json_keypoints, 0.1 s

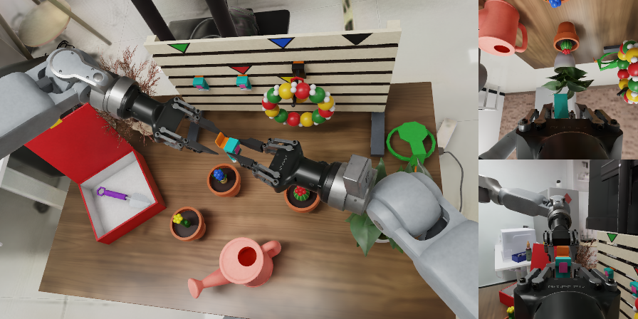R 414 1 292, 35 94 -3, 94 -35 -5, 26. L 432 44 277, -28 -86 -42, 95 -31 -1, 37. Camera 162 -186 857, 36 28 -89, 11 -96 -26
{"right": {"points": [372.8, -111.4, 295.6, 392.9, 9.1, 293.1, 435.7, -6.8, 290.8]}, "left": {"points": [465.7, 147.5, 326.5, 459.0, 35.0, 276.2, 404.3, 52.7, 276.9]}}

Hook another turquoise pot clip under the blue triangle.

{"right": {"points": [383.7, -108.9, 308.2, 425.3, 3.6, 297.3, 443.2, -5.0, 294.9]}, "left": {"points": [460.4, 167.3, 319.0, 463.7, 54.8, 268.2, 407.2, 65.7, 273.3]}}
